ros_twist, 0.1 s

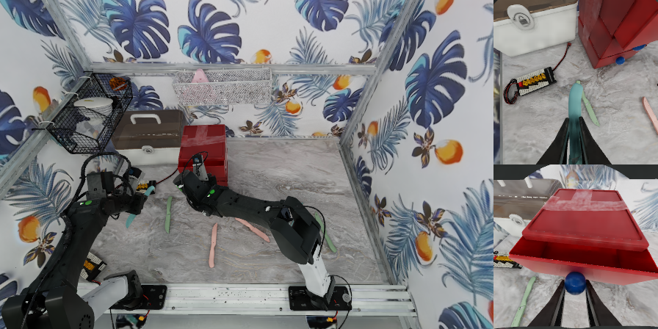R 368 105 190, 85 18 -49, 21 -98 0, 28. L 290 312 166, 62 -17 -77, -27 -96 1, 16. Camera -120 -64 872, 63 0 -78, 0 -100 0

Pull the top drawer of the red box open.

right_twist: {linear: {x: -0.092, y: -0.010, z: 0.000}, angular: {x: 0.00, y: 0.00, z: 0.00}}
right_gripper: {position: 0.000}
left_twist: {linear: {x: 0.000, y: 0.000, z: 0.000}, angular: {x: 0.00, y: 0.00, z: 0.00}}
left_gripper: {position: 0.000}
